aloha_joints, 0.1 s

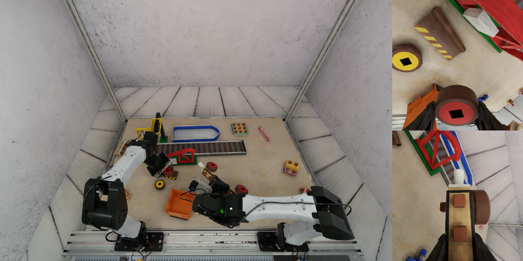R joints 80 87 57 -32 61 -8, 203 -14 180, 90 7 -43, 42 -37 83, 31. L joints -7 88 65 -59 24 -48, 279 200 120, 7 -41 -91, 61 -70 36, 51. Camera -125 54 880, 66 1 -75, 0 -100 -1
[-0.121, 1.534, 1.133, -1.035, 0.411, -0.833, 0.55, 1.398, 1.512, 0.990, -0.551, 1.061, -0.141, 0.34]

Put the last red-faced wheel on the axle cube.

[-0.236, 1.557, 1.251, -1.056, 0.761, -1.168, 0.11, 1.404, 1.519, 1.015, -0.529, 1.041, 0.318, 0.00]
